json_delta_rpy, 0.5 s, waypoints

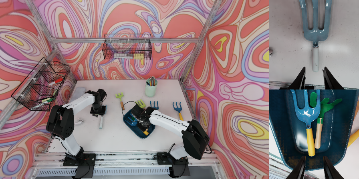R 194 -124 99, 17 0 -99, 66 -74 11, 37. L 289 213 78, -5 6 -100, 1 -100 -6, 37. Camera -126 -54 899, 64 -1 -77, -1 -100 0

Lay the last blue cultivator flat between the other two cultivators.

{"right": {"position": {"x": -4.0, "y": 16.5, "z": 6.9}, "rotation": {"roll": 4.1, "pitch": -2.0, "yaw": 3.7}}, "left": {"position": {"x": 0.1, "y": 0.0, "z": 0.1}}}
